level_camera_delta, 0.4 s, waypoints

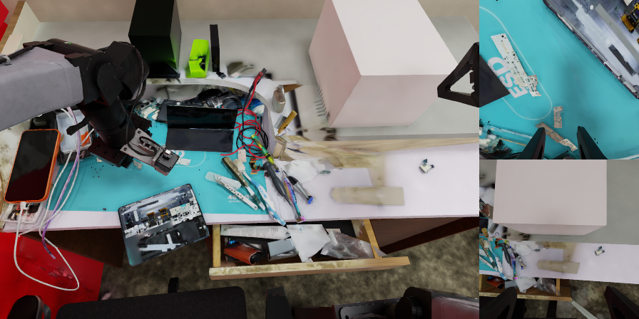R 325 243 247, -5 88 48, 100 1 9, 92. L -194 500 266, 1 100 1, -43 1 -90, 35. Camera 553, 4 88 47, 100 -5 0

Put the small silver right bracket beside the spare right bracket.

R500500500 L487514511497504502501
